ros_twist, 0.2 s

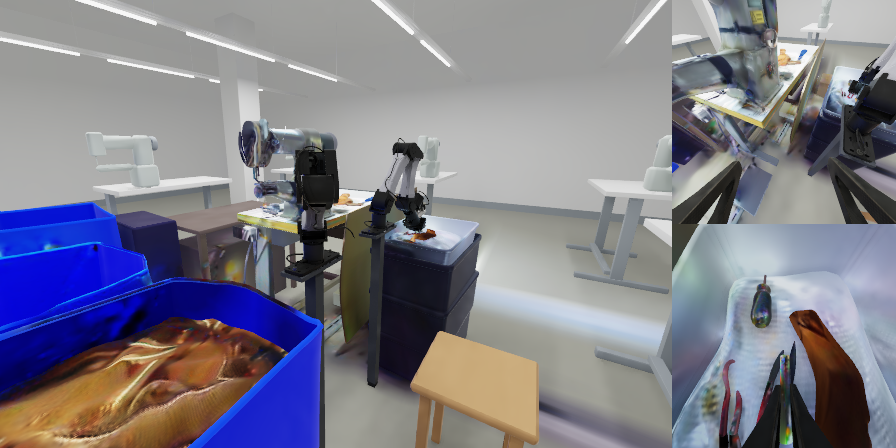R -59 -607 -71, -7 -72 -69, -100 10 0, 11. L 147 2 184, 39 -84 -38, -91 -43 0, 91. Camera -524 910 369, 53 -81 -26, -84 -55 0

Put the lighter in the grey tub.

right_twist: {linear: {x: -0.005, y: -0.006, z: -0.028}, angular: {x: -0.02, y: 0.01, z: -0.01}}
right_gripper: {position: 0.000}
left_twist: {linear: {x: 0.000, y: 0.000, z: 0.000}, angular: {x: 0.00, y: 0.00, z: 0.00}}
left_gripper: {position: 0.092}
